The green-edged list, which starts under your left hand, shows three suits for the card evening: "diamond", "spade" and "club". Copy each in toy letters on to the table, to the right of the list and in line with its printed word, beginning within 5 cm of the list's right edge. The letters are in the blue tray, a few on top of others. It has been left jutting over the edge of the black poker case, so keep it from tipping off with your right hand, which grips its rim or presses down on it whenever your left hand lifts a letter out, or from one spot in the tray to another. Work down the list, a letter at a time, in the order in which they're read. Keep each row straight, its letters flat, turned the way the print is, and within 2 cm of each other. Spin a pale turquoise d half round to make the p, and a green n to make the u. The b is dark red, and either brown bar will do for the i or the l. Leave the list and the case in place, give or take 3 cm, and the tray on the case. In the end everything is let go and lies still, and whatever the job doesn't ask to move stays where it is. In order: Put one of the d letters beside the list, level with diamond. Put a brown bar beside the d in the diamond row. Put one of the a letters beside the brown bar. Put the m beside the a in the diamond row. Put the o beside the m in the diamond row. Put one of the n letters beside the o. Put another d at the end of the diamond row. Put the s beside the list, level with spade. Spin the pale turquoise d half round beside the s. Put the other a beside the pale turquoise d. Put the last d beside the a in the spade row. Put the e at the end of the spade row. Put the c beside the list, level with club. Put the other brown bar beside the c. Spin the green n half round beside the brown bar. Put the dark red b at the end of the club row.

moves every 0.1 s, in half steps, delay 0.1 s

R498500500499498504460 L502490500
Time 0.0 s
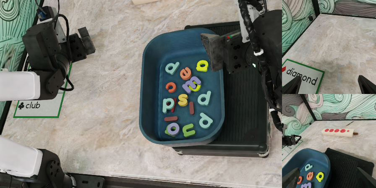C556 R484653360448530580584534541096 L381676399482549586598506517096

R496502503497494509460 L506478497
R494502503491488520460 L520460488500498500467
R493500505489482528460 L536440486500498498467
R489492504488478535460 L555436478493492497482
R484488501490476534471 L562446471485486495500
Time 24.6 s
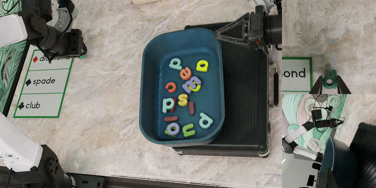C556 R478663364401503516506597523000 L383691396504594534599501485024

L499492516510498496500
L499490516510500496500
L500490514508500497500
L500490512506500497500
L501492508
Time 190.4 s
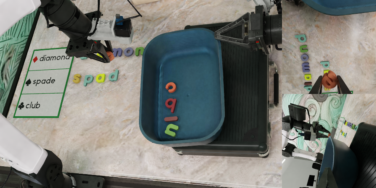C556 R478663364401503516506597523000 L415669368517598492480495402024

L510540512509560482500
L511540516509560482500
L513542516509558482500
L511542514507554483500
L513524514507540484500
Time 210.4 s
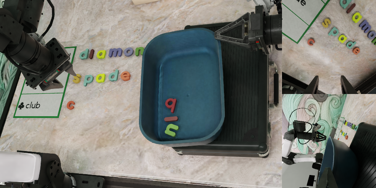C556 R478663364401503516506597523000 L392664358502599510585493553037

L582406433491530506500
L574430436491526506500
L567452442489520508500
L560468449491516508500
L537480465493510507500
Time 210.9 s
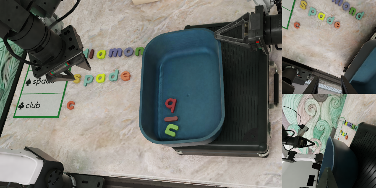C556 R478663364401503516506597523000 L411648349505600506594494533037

L539486469497510507500
L549490467499512506500
L570492461499520504500
L550494475501514504500
L547494478502512502500
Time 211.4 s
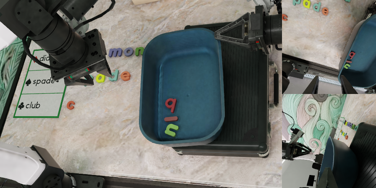C556 R478663364401503516506597523000 L424646342503600503598496521037

L554494474502514502500
L573494467502520502500
L555496478502514502500
L553502479502514502500
L557506476502518502500
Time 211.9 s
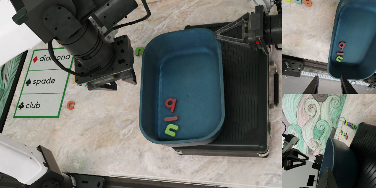C556 R478663364401503516506597523000 L436647336503600502599497511037

L563506475502520500500
L559528478502522500500
L552546483502520500500
L536538488502516498500
L521558490502512500500
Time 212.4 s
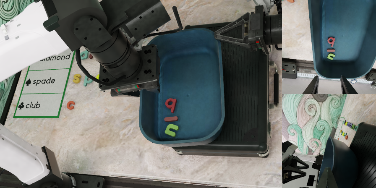C556 R478663364401503516506597523000 L447651332502600501600498500037

L511572496502508500500
L509580494502508500500
L511570496503506495500
L516558499503506493500
L514550502503506493500
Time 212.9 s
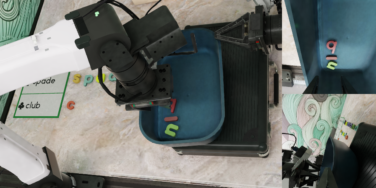C556 R478663364401503516506597523000 L447665331500600500600500498037

L514540500503506495500
L510536498504506497500
L506530497502506498500
L504528497502506500500
L503526495502506500500
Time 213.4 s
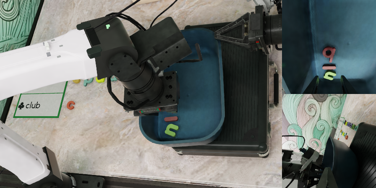C556 R478663364401503516506597523000 L449672331502600501600498498037

L501526496500506502500
L499526494500506502500
L499520494500506502500
L497516494500506502500
L497510494500506502500
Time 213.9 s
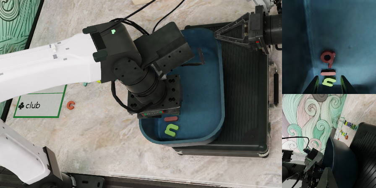C556 R478663364401503516506597523000 L449675332503600501600497498037

L497510494500506502500
L495510493500506502500
L495510493500506502500
L495506493500506502500
hold
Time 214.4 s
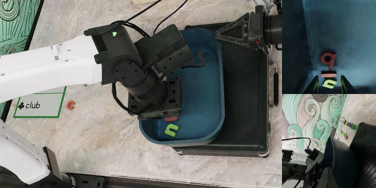C556 R478663364401503516506597523000 L449676331503600501600497497037

hold
hold
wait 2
L500506500498490502500
L500512500499482504500
L498516500497484507500
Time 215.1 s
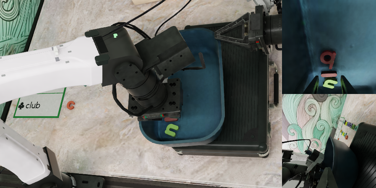C556 R478663364401503516506597523000 L449676331502600501600498496037

L498520500497486509500
L498516500497490507500
L500512502499492504500
L500506502500494502500
L500506502
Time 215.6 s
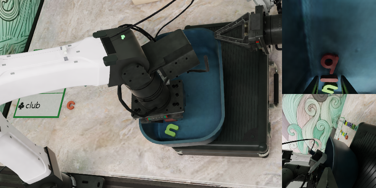C556 R478663364401503516506597523000 L449679331500600500600500500037

L500506502
L498506502499496504500
L498506500499496504500
L498506500499496504500
hold
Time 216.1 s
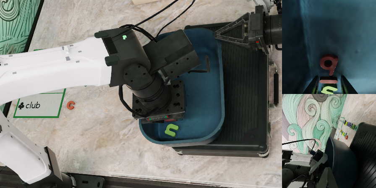C556 R478663364401503516506597523000 L449679331499600500600501501037

hold
hold
hold
hold
hold
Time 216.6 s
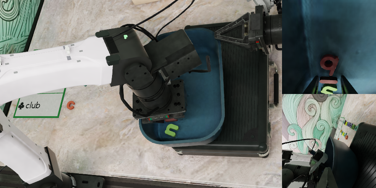C556 R478663364401503516506597523000 L449679331499600499600501502037

L498502500500500500488
L498502500500500500488
L496502501500500502493
hold
L500482502503500493500
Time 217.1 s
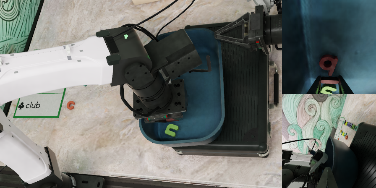C556 R478663364401503516506597523000 L449679331499600500600501502028

L502462502506500487500
L502436502506496487500
L500410502506492489507
L495384505504478489500
L489372508505464491500
L462384513503454493500
L438402519502448498500
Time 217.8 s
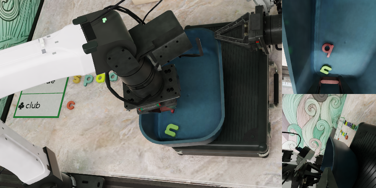C556 R478663364401503516506597523000 L450665332503600501599497512028

L413436527502448500500
L408456532502450500500
L418470528504460497500
L418486528502462498500
L420496530501464496500
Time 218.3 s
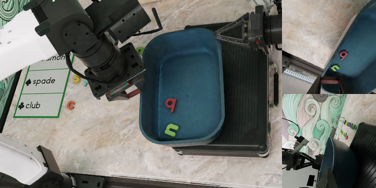C556 R478663364401503516506597523000 L435656338501600502590498543028

L424502529503466495500
L428506529505468493500
L432512530507468493500
L438514531507470493500
L441520533507470493500
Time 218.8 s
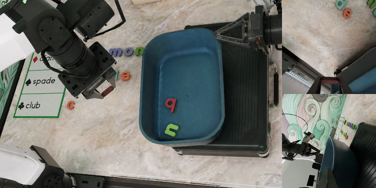C556 R478663364401503516506597523000 L418660343499600500577501564028

L441524537509468492500
L445526534509470492500
L445528536510472490500
L448530537513472492500
L450530537513474492500
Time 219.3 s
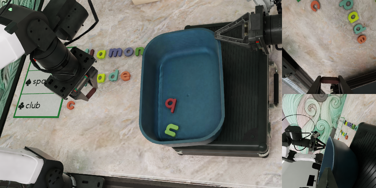C556 R478663364401503516506597523000 L404668348498600498558503581028

L450530539513474492500
L447532544513472492500
L451530543513474494500
L453538543513474494500
L454542540511474494500
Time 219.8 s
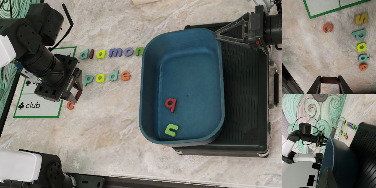C556 R478663364401503516506597523000 L391676353498600499537501593028

L452544541511474494500
L466542538511476494500
L480536534513480496500
L489530530513482496500
L491524528513482496500
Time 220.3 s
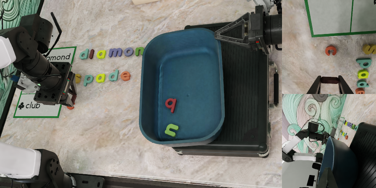C556 R478663364401503516506597523000 L382686356498600498520502598028

L492518526511482496500
L496514521511484496500
L499512518510488496500
L501512516510488496500
L500514514510488496500
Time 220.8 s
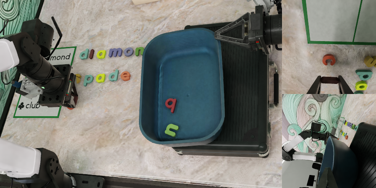C556 R478663364401503516506597523000 L380691358498600500511500599028

L500514512508488497500
L500506512508492497500
L500500514508494497500
L500496512510496496500
L502496510508498497500
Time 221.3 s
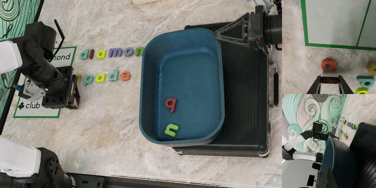C556 R478663364401503516506597523000 L380694358498600501507499600028

L502494510508498497500
L502492510508498497500
L501494508506498497500
L503494508506500497500
L503494506
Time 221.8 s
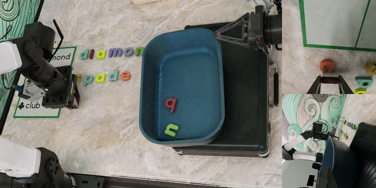C556 R478663364401503516506597523000 L380694359499600502506498600028

L503496504
hold
hold
hold
L499506494496492501500
L501512492492484499500
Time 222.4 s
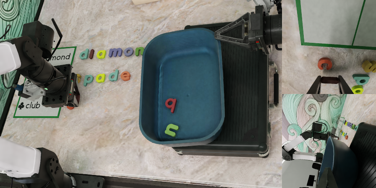C556 R478663364401503516506597523000 L380693359500600504506496600028

L500516490490484500500
L500520488488490500500
L500516488490494502500
L501512492492496501500
L501510492494498501500
